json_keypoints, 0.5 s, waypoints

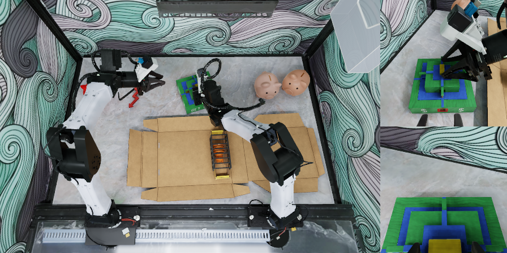R 524 -29 95, 83 27 -49, 31 -95 -1, 44. L 486 123 197, 28 -87 -41, -95 -31 2, 21. Camera 39 10 893, 35 0 -94, 0 -100 0
{"right": {"points": [424.0, -61.6, 153.9, 513.6, 1.8, 95.6, 533.5, -59.3, 95.2]}, "left": {"points": [452.7, 227.4, 246.2, 466.6, 116.9, 197.2, 505.3, 129.5, 196.6]}}

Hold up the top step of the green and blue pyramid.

{"right": {"points": [432.3, -57.7, 145.5, 522.6, 6.2, 88.8, 542.6, -55.4, 88.2]}, "left": {"points": [452.9, 227.4, 246.1, 467.0, 117.0, 197.1, 505.1, 129.4, 196.5]}}
